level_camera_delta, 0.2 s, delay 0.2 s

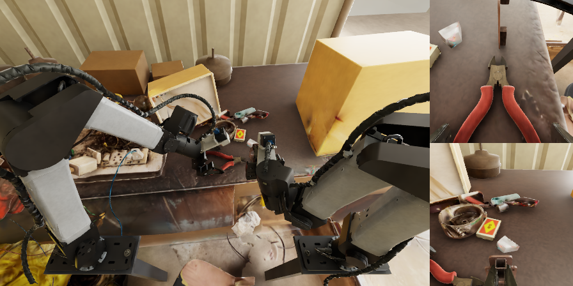R 129 474 349, -8 22 97, 100 -4 9, 8. L 12 531 352, 77 63 6, 10 -3 -99, 92. Camera 557, 0 78 62, 100 0 0

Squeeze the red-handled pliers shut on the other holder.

R493504500501500500492 L503512504502500499501
